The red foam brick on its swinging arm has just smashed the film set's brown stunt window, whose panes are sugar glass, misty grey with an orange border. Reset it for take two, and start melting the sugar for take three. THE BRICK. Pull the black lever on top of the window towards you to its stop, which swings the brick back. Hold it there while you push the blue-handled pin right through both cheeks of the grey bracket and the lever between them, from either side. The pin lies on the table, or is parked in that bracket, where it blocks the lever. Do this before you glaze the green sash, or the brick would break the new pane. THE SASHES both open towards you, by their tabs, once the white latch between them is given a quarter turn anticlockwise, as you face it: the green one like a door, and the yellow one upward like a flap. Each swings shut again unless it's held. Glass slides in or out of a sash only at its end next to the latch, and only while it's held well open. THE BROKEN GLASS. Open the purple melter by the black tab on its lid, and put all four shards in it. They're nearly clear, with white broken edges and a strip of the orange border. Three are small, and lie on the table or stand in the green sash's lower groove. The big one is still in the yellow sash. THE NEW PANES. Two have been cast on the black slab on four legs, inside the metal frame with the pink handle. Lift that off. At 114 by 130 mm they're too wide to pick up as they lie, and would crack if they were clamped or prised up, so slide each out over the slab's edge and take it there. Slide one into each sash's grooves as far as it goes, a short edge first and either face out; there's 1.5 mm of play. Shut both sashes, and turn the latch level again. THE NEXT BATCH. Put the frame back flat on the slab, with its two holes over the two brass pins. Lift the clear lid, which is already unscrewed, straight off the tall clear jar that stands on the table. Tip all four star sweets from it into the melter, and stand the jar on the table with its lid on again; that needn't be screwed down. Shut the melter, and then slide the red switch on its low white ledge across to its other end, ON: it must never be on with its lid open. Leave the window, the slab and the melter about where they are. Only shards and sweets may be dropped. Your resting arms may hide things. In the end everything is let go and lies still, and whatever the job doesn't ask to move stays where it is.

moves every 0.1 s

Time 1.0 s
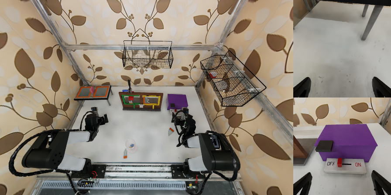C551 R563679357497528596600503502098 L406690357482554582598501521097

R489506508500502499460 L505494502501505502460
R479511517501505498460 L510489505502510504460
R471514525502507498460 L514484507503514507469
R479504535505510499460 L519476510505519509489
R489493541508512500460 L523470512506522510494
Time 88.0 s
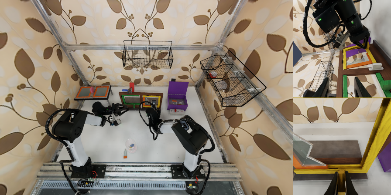C551 R514680371503540592600498497011 L470658354599495512503598517039

R501488465482502502500 L526502523500495501500
R501483466481502502500 L529502523500495501500
R500479466480502502500 L530503525500495500500
R501479469482502502500 L526503523500495500500
R501471467481502502500 L515502517500496500500
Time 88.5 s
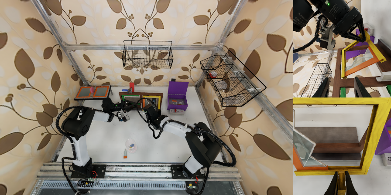C551 R513675362504560580600497497011 L483658361599495512502599517039

R500464466479502503500 L503501510500495501500
R501469472484502503500 L499500507501496500500
R501465474485502503500 L498500506502497500500
R501463477486502504500 L497498505502497500500
R501462479486502503500 L497498505502497500500
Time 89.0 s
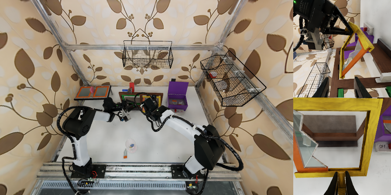C551 R513666355504577563600497498011 L484659362599496514502599516039

R501470483490502503500 L497498505502497500500
R501475488492503503500 L497498505502497500500
R501480491492503503500 L498498505502497500500
R501482491492503502500 L498498505503497500500
R501483492493502502500 L498498504502498500500
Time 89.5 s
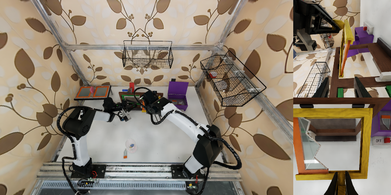C551 R513658353503584554600498498011 L483659363599496515501599516039

R501483492495502502500 L498498503
R501483492495502501500 L498498503
R501483492495502501500 L499498502
R501483492495502501500 L498498502
R501486492497502501500 L498497503
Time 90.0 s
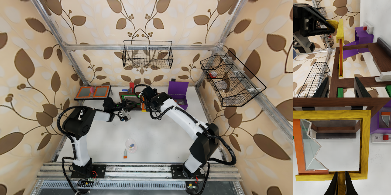C551 R513655352503588547600498497011 L483659363599496515501599516039

R501488493 L498497503
R501490493 L499497502
R501490493 L499497502
R501491493 L499497502
R501492493 L498497503
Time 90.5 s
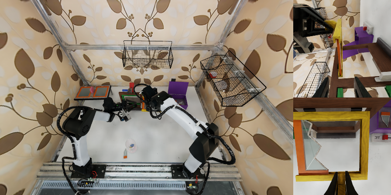C551 R513654352503588547600499497010 L483659363599496515501599516039

R501492493 L498497503
R501492493 L498497502
R501492493 L499497502
R501492493 L499497502
R501492493 L499497502
R501493493 L499497502
R501494493 L499497502
R501495494 L499497501
R500495494 L500498501
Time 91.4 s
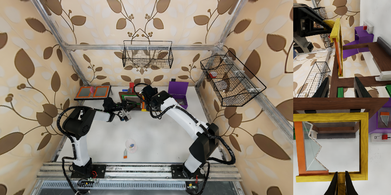C551 R513653352502588547600499496010 L483659363599496516501599516039

R500495495 L500498500
R500495495 L500498500
R500496495 L500498500
R500496495 L500498500
R500496495 L500498500
R500497494 L499498500
R500497494 L499498500
R500497494 L500498500
R500497494 L500498500
R500497494 L500498500
R500497495
R500497498500501501505 L511498500501499499500
R500498501501500500500 L522499501502498499500
R500498500 L528499502502498499500
R500498500 L532502500
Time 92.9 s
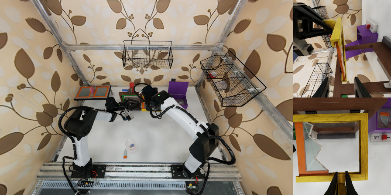C551 R513653352502588547600499496010 L489657363599495516502598520039

L526506501
R501498499 L521508502
R501498499 L515508503498498500500
R501498499 L511508503
R501498499 L506508502498499500495
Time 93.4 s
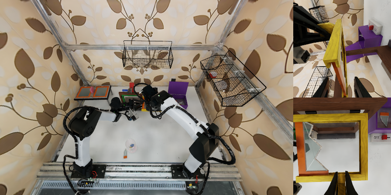C551 R513653352502588547600499496010 L496657363598494517502598520038

R501498499 L503507501498499501495
R501498499 L502506500498500500490
L502506500498500500490
L503505499498500500490
L503505499498500500490
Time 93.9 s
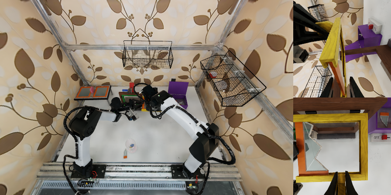C551 R513653352502588547600499496010 L496657364598494518502598520022

L503505499498500500490
L502506499498501500490
L502505498498501500492
L502505498498501500493
L502507498498501501495
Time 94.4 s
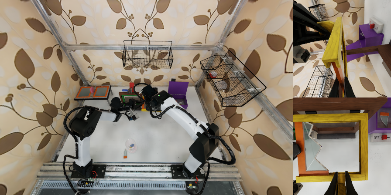C551 R513653352502588547600499496010 L496657364598493518503598521007

L502509498497501501495
L502509499498501501495
L502509498499501502495
L502509498501501502495
L493509499501500502505
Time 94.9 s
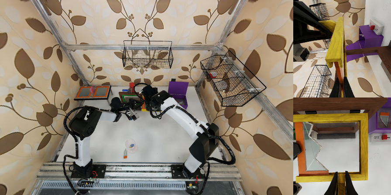C551 R513653352502588547600499496010 L496657364598493518504598517006

L484509500
L477509499
L470509499
L463509499502501502500
L458509500503501502500
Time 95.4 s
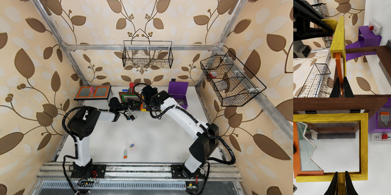C551 R513653352503588547600499496010 L493657364598493518504599514005

R501498501 L465509500504500502500
R501498501 L467508500505499502500
R501498501 L468509500503499503500
R501498501 L466512502500498503500
R501498501 L469513503499498503500
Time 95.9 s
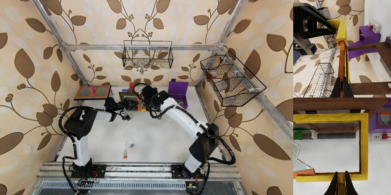C551 R512653352502588547600499496010 L487655363599493515505598520004

R502499501 L470513504498497502500
R502499501 L470513505498497502500
R502499501 L470513505498496502500
R502499501 L474513504497497502500
R502499501 L485510497497500502500
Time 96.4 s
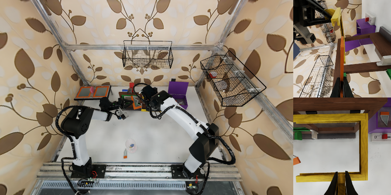C551 R512653352502588547600499496010 L477657367598493521502598520004

R502500501 L492506493498502501500
L495506492498503501500
R502501501 L497505491498503501500
R502501501 L497504493
R502501501 L497504493
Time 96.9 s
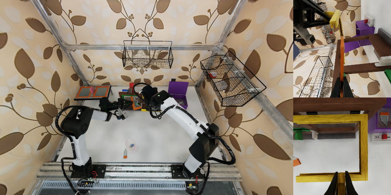C551 R512652352502588547600499496010 L476658366598494519502598520004

R502501501 L497504494
R502501501 L497504494
R502501500 L497504494
R502501500 L497503494
R502501501 L497504494
R502501501 L497503494
R502501500 L497503494
R502501500 L497503494
R502501500 L497503494
R502501501 L497503494
R502501500 L498502495
R502501500 L498500496
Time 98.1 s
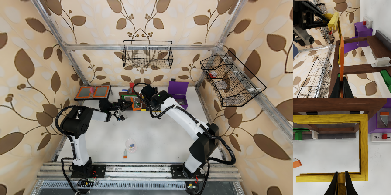C551 R512652352502588547600499496010 L476659365598495518502598518004

R502502500 L499498498
R502502500 L499497499
R502501500 L500497499
R502501500 L500497499
R502502501 L500497499
R502502500 L500497499
R502501500 L500497499
R502501500 L500497499
R502501500 L500497499
R502501501 L494497490
R502501500 L489499481
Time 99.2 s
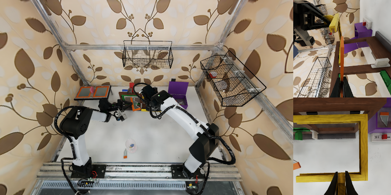C551 R512652352502588547600499496010 L475659363598495518501599517004

R500514497507500500500 L486499477
R498528494513501500500 L487497479
R499539499519501500500 L492496486503501499500
R498544505521501500500 L496497491
R498548512520501500500 L498497496
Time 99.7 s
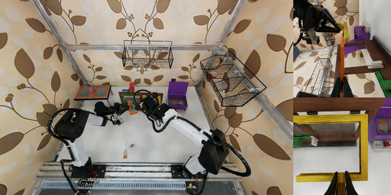C551 R513659352503574568600500496010 L471659356598495518501598518004

R498551518519501500500 L499498498
R499553526519501500500 L499498500
R498556531519500499500 L499498500
R498551539521500499500
R499545544522500500500
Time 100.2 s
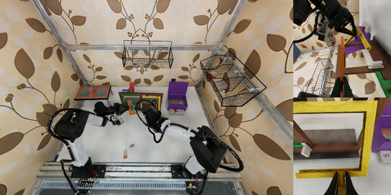C551 R513673360505553585600499494011 L471659356598495517502598519004

R499534544522499500500
R499525542522498501500
R499517536520497501500
R498513531518496501500
R498509520512496501528
